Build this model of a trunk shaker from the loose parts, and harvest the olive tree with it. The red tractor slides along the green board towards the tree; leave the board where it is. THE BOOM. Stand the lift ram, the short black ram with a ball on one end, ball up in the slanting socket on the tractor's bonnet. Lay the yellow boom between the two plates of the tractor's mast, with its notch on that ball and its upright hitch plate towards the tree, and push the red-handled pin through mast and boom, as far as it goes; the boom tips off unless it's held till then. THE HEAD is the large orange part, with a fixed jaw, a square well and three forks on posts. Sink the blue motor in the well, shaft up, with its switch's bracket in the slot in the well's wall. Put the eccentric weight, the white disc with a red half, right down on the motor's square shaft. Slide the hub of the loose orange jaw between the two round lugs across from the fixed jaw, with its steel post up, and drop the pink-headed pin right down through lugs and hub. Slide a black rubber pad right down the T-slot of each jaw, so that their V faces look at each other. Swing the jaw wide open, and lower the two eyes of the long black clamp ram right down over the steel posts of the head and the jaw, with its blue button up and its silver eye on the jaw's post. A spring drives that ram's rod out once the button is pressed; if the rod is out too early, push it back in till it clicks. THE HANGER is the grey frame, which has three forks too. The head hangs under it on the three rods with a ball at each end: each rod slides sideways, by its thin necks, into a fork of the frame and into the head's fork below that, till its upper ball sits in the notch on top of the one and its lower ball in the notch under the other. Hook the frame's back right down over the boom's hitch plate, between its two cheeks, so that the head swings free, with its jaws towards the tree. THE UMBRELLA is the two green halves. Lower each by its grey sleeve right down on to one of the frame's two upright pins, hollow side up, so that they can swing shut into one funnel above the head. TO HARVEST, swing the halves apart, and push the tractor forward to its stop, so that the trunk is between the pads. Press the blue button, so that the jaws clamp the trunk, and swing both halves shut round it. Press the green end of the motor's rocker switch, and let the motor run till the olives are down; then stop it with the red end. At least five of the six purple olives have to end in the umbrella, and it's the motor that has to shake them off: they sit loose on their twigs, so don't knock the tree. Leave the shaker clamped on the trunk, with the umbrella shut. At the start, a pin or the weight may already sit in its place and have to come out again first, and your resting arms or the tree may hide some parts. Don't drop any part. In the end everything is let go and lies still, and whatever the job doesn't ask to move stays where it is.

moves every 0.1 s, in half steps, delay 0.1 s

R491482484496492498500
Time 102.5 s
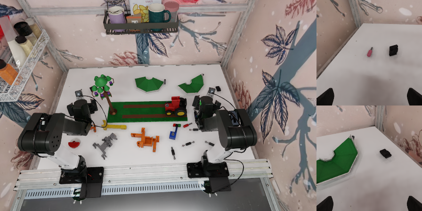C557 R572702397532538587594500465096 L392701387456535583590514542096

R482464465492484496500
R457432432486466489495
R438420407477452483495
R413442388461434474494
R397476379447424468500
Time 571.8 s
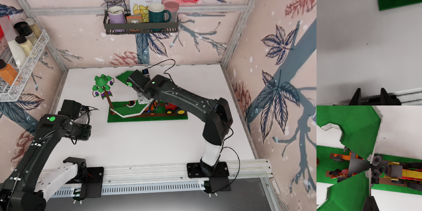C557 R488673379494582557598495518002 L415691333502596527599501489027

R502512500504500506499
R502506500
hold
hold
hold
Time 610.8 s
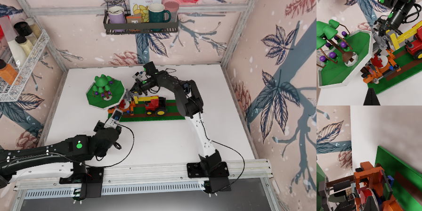C557 R455701403413546483545589511000 L449672348506528596586547481000

R500550504492502498500
R502554504492502498500
R502554502492502496500
R502554502492502496500
R502550502492502498500
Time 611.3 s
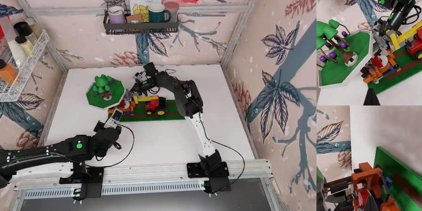C557 R455703403413546483545589511000 L449672348506528596586547481000

R502548504492502498500
R502548502492502496500
R502546502492502496500
R502544502492502498500
R502542504492502498500
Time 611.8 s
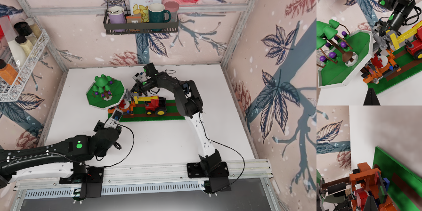C557 R455704403413546483545589511000 L449672348506528596586547481000

R502538502492502498500
R502524502494502498500
R504514502
R504514500
R504514500
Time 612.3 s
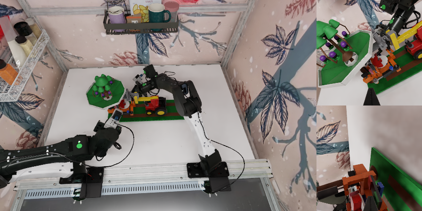C557 R455707403413545483544589509000 L449672348506528596586547481000

R504512500
R506512500
R506512500
R504512498
R504512498
R502510498
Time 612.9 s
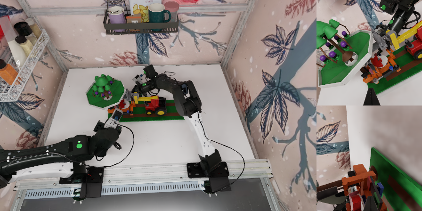C557 R455708403413545482544589509000 L449672348506528596586547481000

R504506498
hold
hold
hold
R498496498
